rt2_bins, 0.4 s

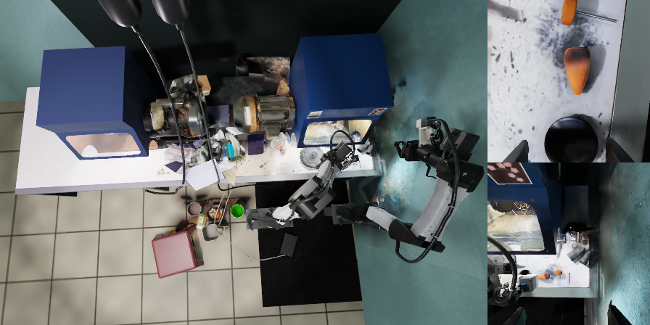R 261 -266 351, 55 1 -83, 0 -100 -1, 59. L 253 -120 33, 9 -44 -89, -99 -12 -4, 57. Camera 74 336 1190, 18 -1 -98, -6 -100 0

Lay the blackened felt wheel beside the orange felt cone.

0 128 128 128 128 128 128 88 115 138 151 125 125 129 99
